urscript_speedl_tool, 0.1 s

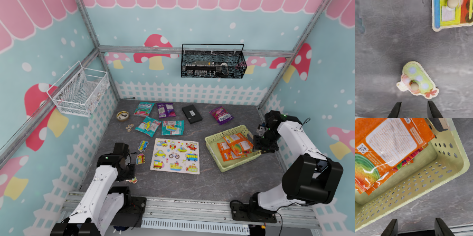R 432 690 356, 1 100 -1, 98 -2 -22, 43. L -247 776 256, -2 99 14, 100 1 9, 28. Camera 833, 1 77 64, 100 -1 0

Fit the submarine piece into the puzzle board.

speedl(in_tool([-0.001, -0.010, 0.000, 0.00, 0.00, 0.00]), a=5) # right
rq_move(135) # right
speedl(in_tool([0.000, 0.000, 0.000, 0.00, 0.00, 0.00]), a=5) # left
rq_move(179) # left
